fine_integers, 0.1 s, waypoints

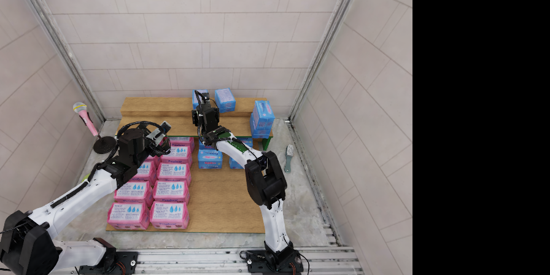R 573 -55 239, 96 7 -28, -7 100 -1, 73. L 410 135 275, 93 -22 -30, 37 67 64, 92. Camera -105 -59 860, 64 0 -77, -1 -100 -1
57339,-5476,23944,-694,18544,428,7325,40955,13543,27486,8817,16677,3474,9248

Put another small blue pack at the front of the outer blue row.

57505,-5202,23725,-748,18551,492,9280,41001,13526,27500,8850,16635,3538,9280
